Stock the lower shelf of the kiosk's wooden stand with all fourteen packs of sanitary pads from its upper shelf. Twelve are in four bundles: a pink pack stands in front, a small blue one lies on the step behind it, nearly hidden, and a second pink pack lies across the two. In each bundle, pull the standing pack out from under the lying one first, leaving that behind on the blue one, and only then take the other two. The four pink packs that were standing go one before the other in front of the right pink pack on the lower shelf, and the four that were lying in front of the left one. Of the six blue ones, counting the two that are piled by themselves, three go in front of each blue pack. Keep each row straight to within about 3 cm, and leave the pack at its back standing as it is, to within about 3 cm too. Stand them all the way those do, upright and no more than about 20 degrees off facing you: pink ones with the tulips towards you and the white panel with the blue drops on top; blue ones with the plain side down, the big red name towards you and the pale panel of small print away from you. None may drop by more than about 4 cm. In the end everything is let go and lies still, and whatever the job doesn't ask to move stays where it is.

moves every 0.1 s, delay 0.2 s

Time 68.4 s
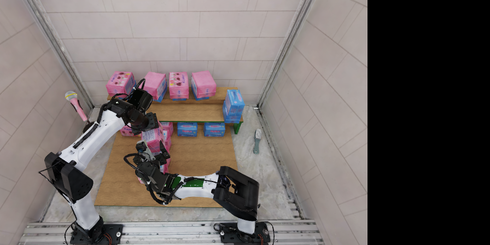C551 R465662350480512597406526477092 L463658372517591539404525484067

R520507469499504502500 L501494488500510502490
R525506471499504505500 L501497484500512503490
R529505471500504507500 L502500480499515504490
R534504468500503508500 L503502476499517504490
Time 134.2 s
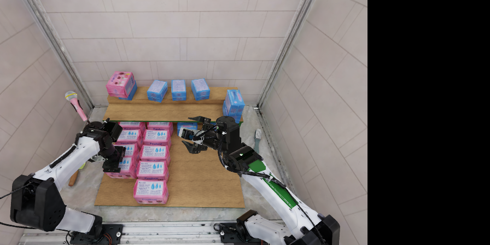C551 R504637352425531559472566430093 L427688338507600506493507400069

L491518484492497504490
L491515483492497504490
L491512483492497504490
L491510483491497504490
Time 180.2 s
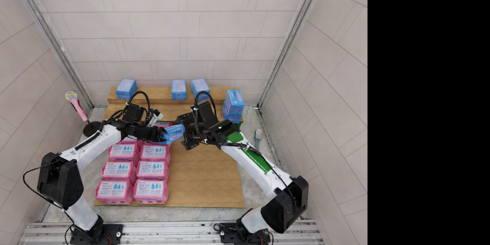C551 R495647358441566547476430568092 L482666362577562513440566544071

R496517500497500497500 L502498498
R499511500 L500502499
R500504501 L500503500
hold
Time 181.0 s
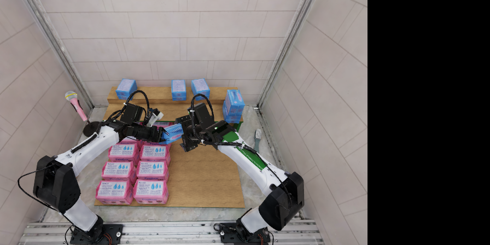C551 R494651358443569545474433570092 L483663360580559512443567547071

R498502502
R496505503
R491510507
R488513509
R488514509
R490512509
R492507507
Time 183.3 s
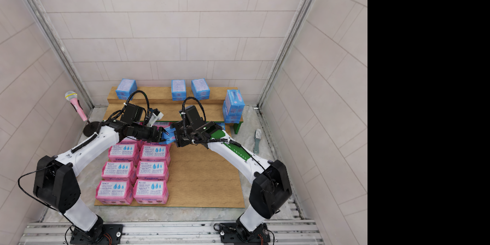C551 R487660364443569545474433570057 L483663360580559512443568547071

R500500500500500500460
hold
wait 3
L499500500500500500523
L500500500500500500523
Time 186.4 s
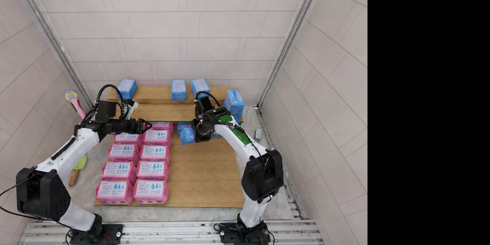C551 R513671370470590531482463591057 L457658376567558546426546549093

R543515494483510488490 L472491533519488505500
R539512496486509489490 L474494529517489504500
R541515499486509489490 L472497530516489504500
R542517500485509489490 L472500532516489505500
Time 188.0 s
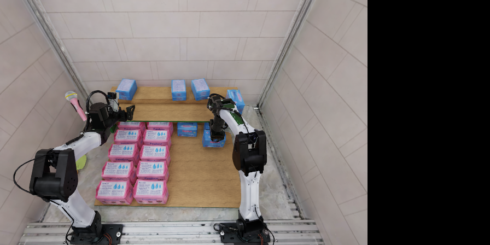C551 R541693381497600504502496600057 L425658412528523593404503528093

R508510493495500497490 L482499515514491501500
R509510492495500497490 L485502513511492500500
R509509491494500497490 L488499510509494499500
R509509490494500497490 L490497508508495499500
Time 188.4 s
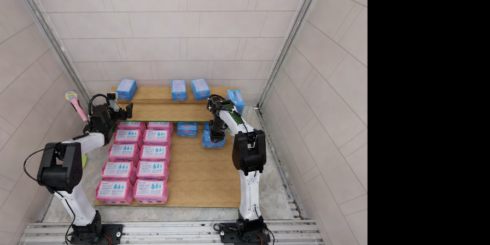C551 R541695382497600504502496600057 L421660417521514597402498521093

R509508491494500497490 L492496508507495499500
R509508491494500497490 L492495507507496498500
R508507491494500497490 L494493508506497498500
R505505491496500498490 L495491509505497498500
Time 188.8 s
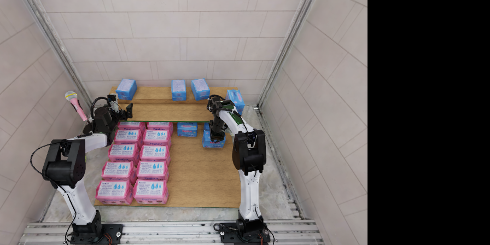C551 R542696382498600504502496600057 L420662420517509598402497517093

R502501494 L495489509505498498500
R500499496 L496489507504498498500
R500500496 L496491504503498499500
R500500496 L496493502503498499500
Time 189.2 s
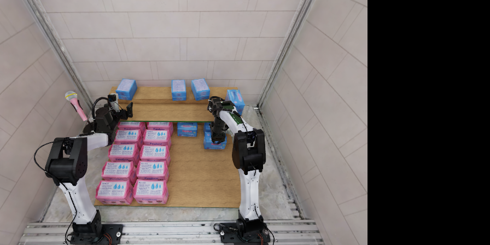C551 R543697381499600501502499600057 L419663422516507598401497516093

R500499496 L496493502503498498500
R500499497 L496493502503499498500
R500499497 L496494502502499498500
R500499497 L497495502
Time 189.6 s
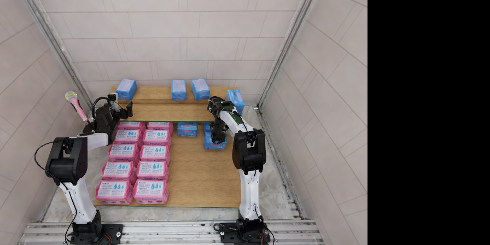C551 R543697381499600501502499600057 L419662422515506599401497516093

R500499498 L498495501
L498497501
L498499500
hold
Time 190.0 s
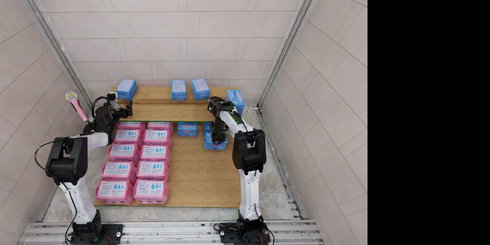C551 R544697380500600500502500600057 L419661423515505599401497515093

hold
hold
hold
hold
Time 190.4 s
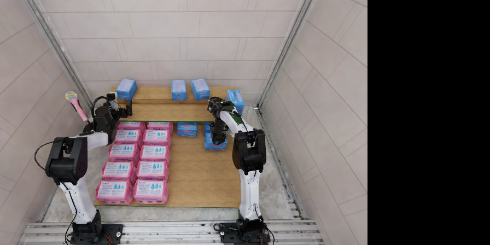C551 R544697380500600500502500600057 L418661423515504599401498515093

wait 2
R499499502
R499499502501500501519 L500500505
R499499502501500501519 L500500509
R499498502501500501516 L500500520
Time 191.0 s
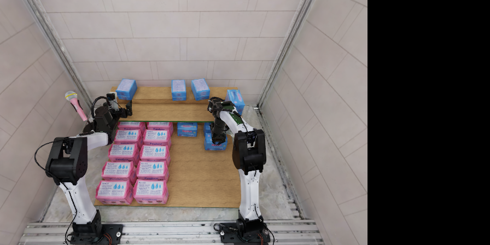C551 R544697379500600499502501600057 L418661423515504599401498515093

R499496504 L500504528
R499488504 L501507532
R499481504 L502510529496500500500
R499478505 L502512522495500501500
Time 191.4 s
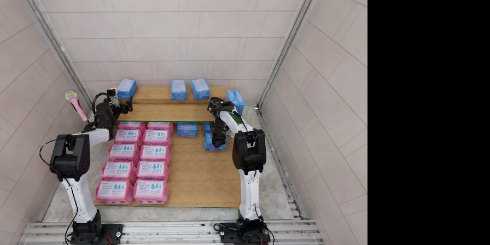C551 R544697379500600498502502600074 L418658428515501599401497515093

R500479504 L503512515495500501500
R500482502 L503511510496500501500
R500485501 L504511507496500500500
R500487501 L504510506496500500500
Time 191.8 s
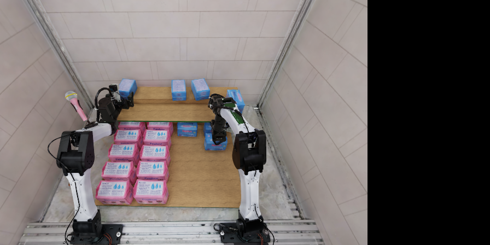C551 R543691380499600499502501600074 L418658437515501599401498515093

R501489501 L504510506496500501500
R500491502 L504509504497500501500
R500491503 L504509503497500501500
R500491503 L505510503497501500500
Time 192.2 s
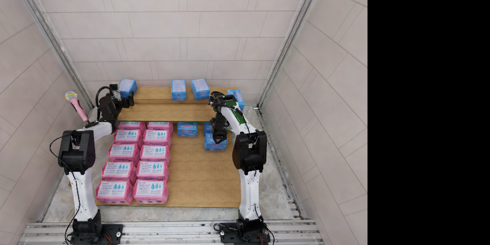C551 R543688379499600499502501600074 L418658439514501599401498514093

R500493504 L504509503497501500500
R500496504 L504509502497501501500
R500499504 L505509501497501501500
R500501504 L505508500497501501500
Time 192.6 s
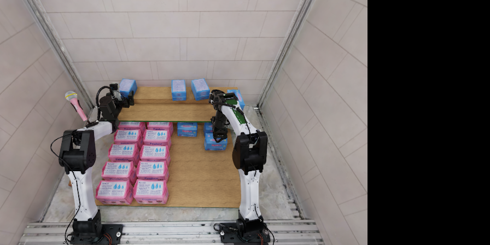C551 R543685379499600499502501600074 L418658440513501599401498513093

R500501505 L505508500497501500500
R500501504 L504507500
R500502504 L503506500
R500503502 L503504500
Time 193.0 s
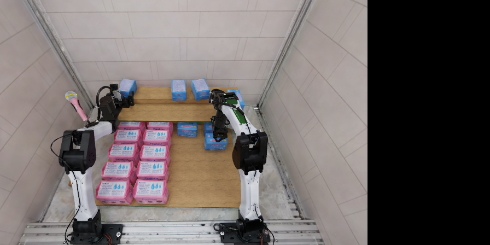C551 R543684379499600500502500600074 L418659440513503599401498514093

R500503502 L503502500
R501502501 L503500500
L502499500
hold
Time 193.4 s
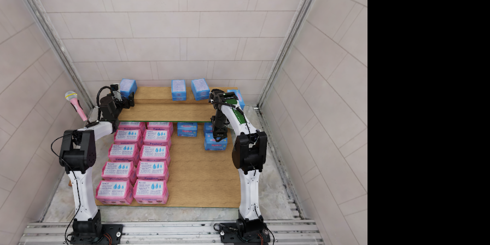C551 R543685380499600499502501600074 L418661440514504599401498514093

hold
hold
hold
hold
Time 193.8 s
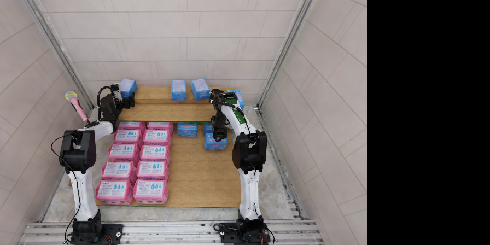C551 R543685380499600500502500600074 L418661440514504599401498514093

hold
hold
R501500499499500500519 L500499500500500500460
R501500499499500499519 L500499500500500500460
R500500499499500499511 L500499500500500500460
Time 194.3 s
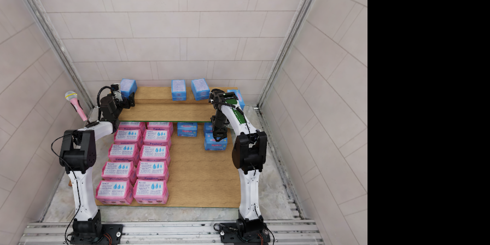C551 R543685380499600500502500600078 L418661440514504599401498514084

L500499500500500500460
L500500500500500500460
L500499500500500500460
hold
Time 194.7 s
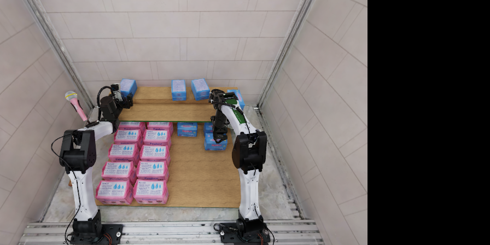C551 R543685380499600499502501600092 L418661440514504599401498514071

hold
R500499499 L500499500
R500498499 L500497500
R497490494502496499500 L500489499
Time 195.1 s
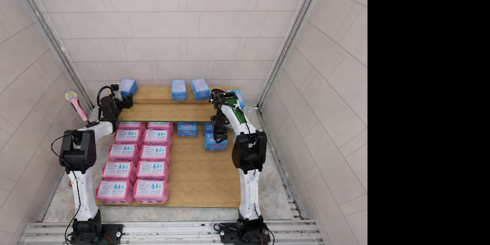C551 R544685380500600499502501600092 L418661440514504599401498514071

R495482490504493498500 L500480497
R492469484506488496500 L501469494501499502490
R489455480510483495500 L501458490502499504490
R488445482513479495500 L507452483503498509490
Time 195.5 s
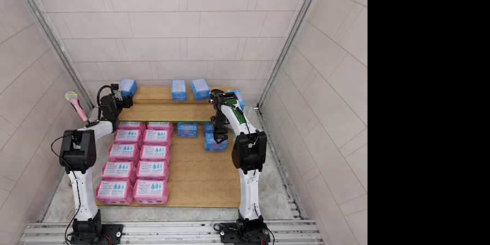C551 R544684379502600499500501600092 L418660440514506599401498514071

R490445484513477494500 L512447478506498513490
R492454488511478493500 L521446472509497516490
R492461492510480493500 L527454468508497518490
R493466495509482494500 L525466470506496517490
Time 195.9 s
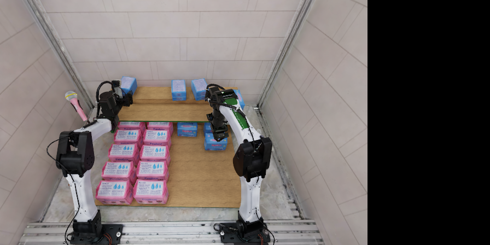C551 R539671374506599510481491598092 L421653437513508599401491514071

R493467495509483495500 L525472470506496517490
R493465495510484496500 L523475469506495517490
R492464494511483496500 L524475466506494517490
R493469495510487498500 L516473473507495513490
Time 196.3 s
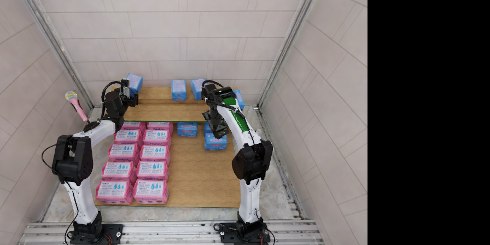C551 R537665373509598516464488593092 L433646429512506599404475513071

R494469496510487498500 L516473472507495513490
R493469498510486497500 L516476471507494514490
R492466498511484497500 L520480466507494516490
R492470498510487498500 L516479472507495512490
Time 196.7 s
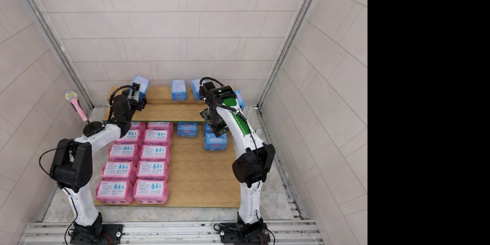C551 R535659372510597522452485587092 L442645422510507599408462512071

R494469498510487498500 L517478471507496512490
R495467499511487498500 L515478471508495513490
R494464500512485497500 L518481466508494515490
R494468499510487498500 L513479473508495512490
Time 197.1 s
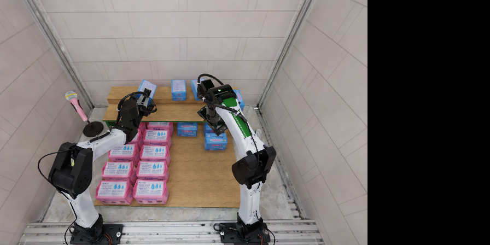C551 R533654371510595528442483579092 L452646414508508599415448511072

R495466500511487498500 L515481473508496512490
R497465500511486498500 L514483472508495513490
R497463501512485498500 L517486468507494514490
R497468500511488499500 L513484474507495510490
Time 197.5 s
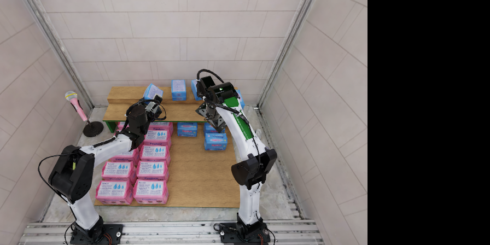C551 R532649372509593534432481571092 L461647407506508599424436510072

R495468499511487498500 L513484474507495510490
R494467499512486498500 L512486473507494511490
R493462500513484498500 L515490470507494513490
R494466499512487499500 L513489475506495510490
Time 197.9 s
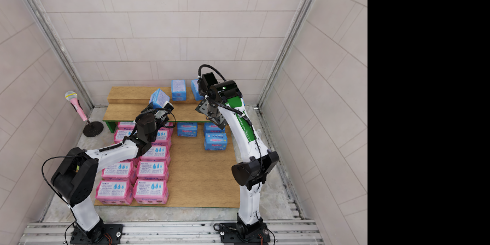C551 R532643373508591540424479562092 L470649399504508600434425509072

R492467498512487498500 L513491476506495510490
R488471495511486497500 L513495476505494511490
R485469494511484497500 L517501473504494513490
R488471495511487499500 L514504478503495511490
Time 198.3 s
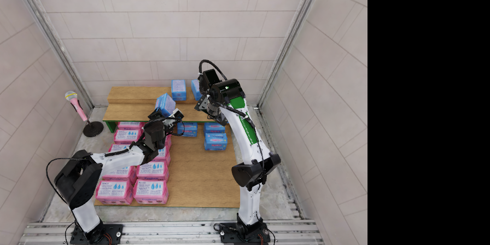C551 R530638373506589546417479551092 L478649391502505600445417506072

R485473492510487499500 L515509478502495512490
R481478489509487497500 L514511478502494513490
R475480487508484497500 L518512475502494515490
R480483489507488498500 L515508479502495511490
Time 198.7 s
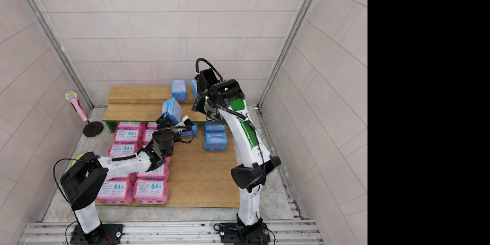C551 R527635371503587550410480540092 L486651384500504600456410504072

R482487488506488498500 L516506479502495511490
R480490486506488497500 L515503479503494512490
R475492482505485496500 L520502476503494513490
R479489488506488498500 L517499480503496509490
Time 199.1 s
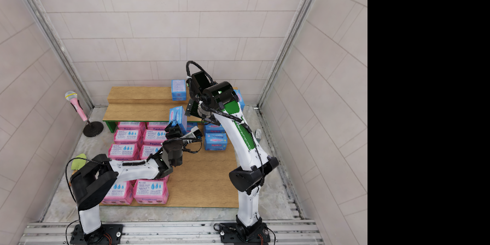C551 R520635367501586550405485528092 L494656376498504600471404504072

R480495490505488497500 L517499480503496509490
R482501491505487495500 L516499480503495510490
R481503490504487495500 L515500482502495509490
R482504493504486496500 L516502481502496509490
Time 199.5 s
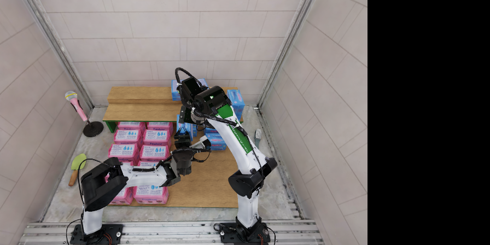C551 R515636362500587549402491517092 L502659369498503600484401503072

R486503498505488497500 L513501483502496507490
R490502500505489497500 L508499488502495505490
R491500503505491499500 L503497492501496503490
R493497505506493501500 L499495496501497501490
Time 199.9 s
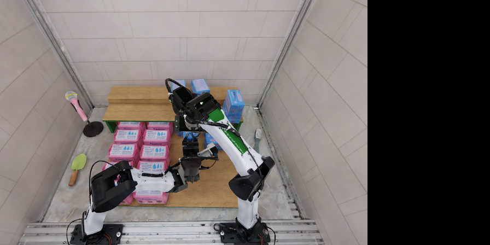C551 R510644358503589545400502503092 L509662363495502600497400501072

R494497506506495502500 L498495498501497499490
R495496506506495502500 L498496498
R495493506506496503500 L500497498501498499490
R496493506506497503500 L500498498
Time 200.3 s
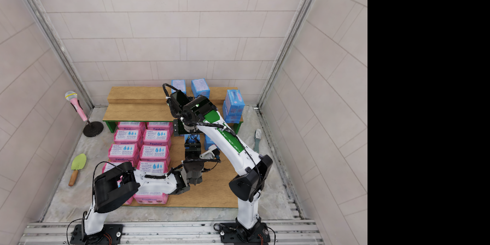C551 R509648359505590544400507497092 L510662361493501600500400501072

R497493506506498504500 L500498498
R498494506506498504500 L499497499
R498491505506498504500 L499496499
R497487504506498505500 L499497499
